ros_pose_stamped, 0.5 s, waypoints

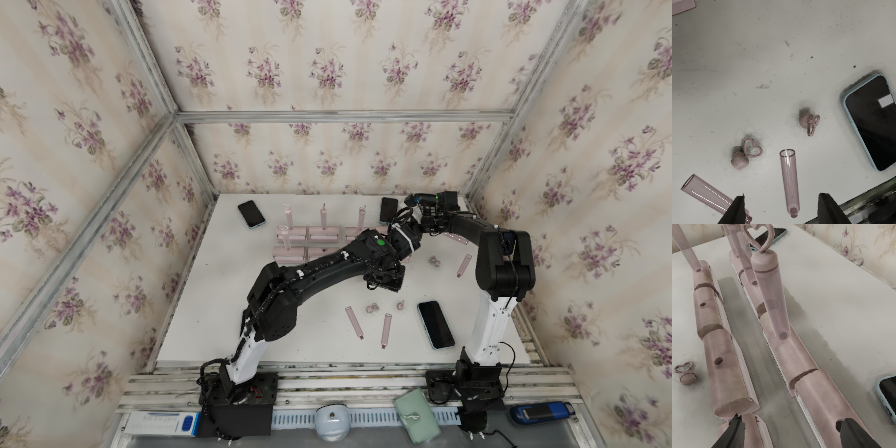R 471 -173 126, 31 83 -45, 90 -42 -14, 56. L 242 -108 148, 15 -26 -95, -39 -90 19, 42. Camera -133 56 875, 63 -2 -77, -2 -100 1
right_pose: {position: {x: 0.4713, y: -0.1729, z: 0.1259}, orientation: {x: -0.737, y: -0.428, z: -0.405, w: 0.330}}
right_gripper: {position: 0.0564}
left_pose: {position: {x: 0.2421, y: -0.1075, z: 0.1479}, orientation: {x: 0.970, y: -0.188, z: 0.101, w: 0.116}}
left_gripper: {position: 0.0418}

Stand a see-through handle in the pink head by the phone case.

right_pose: {position: {x: 0.4463, y: -0.2160, z: 0.1338}, orientation: {x: -0.816, y: -0.414, z: -0.324, w: 0.241}}
right_gripper: {position: 0.0467}
left_pose: {position: {x: 0.1697, y: -0.1083, z: 0.0840}, orientation: {x: 0.987, y: -0.157, z: -0.028, w: 0.019}}
left_gripper: {position: 0.0416}
